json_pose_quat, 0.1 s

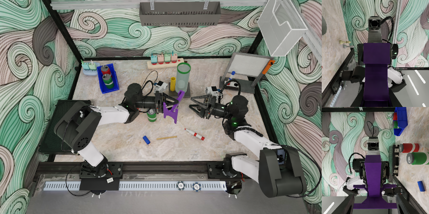R 245 -125 225, 32 95 0, 0 0 -100, 59. L 240 -49 227, -7 -100 0, -1 0 100, 28. Camera -157 2 876, 51 2 -86, 0 -100 -2
{"right": {"position": [0.245, -0.125, 0.225], "rotation": [0.697, -0.698, 0.115, -0.116], "gripper": 0.059}, "left": {"position": [0.240, -0.049, 0.227], "rotation": [0.708, 0.705, -0.027, -0.023], "gripper": 0.028}}

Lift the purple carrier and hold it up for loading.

{"right": {"position": [0.255, -0.114, 0.229], "rotation": [0.695, -0.693, 0.131, -0.138]}, "left": {"gripper": 0.000}}
